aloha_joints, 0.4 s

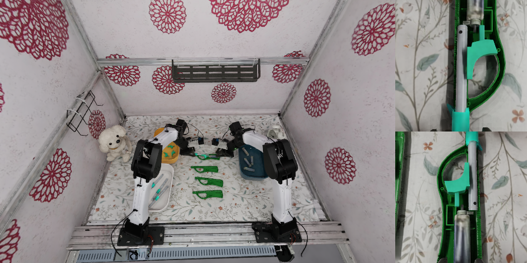R joints 17 125 89 -40 -39 -66, 402 -72 38, 0 65 -76, 100 -3 -2, 21. L joints -19 130 104 -52 29 69, 419 72 27, -2 -51 -86, -100 2 1, 33. Camera -121 56 880, 64 -1 -77, -2 -100 0
[-0.340, 2.275, 1.807, -0.902, 0.505, 1.213, 0.36, 0.302, 2.176, 1.562, -0.696, -0.686, -1.151, 0.23]

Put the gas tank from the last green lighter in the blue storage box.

[-0.338, 2.282, 1.772, -0.859, 0.520, 1.216, 0.37, 0.311, 2.185, 1.550, -0.679, -0.656, -1.148, 0.24]
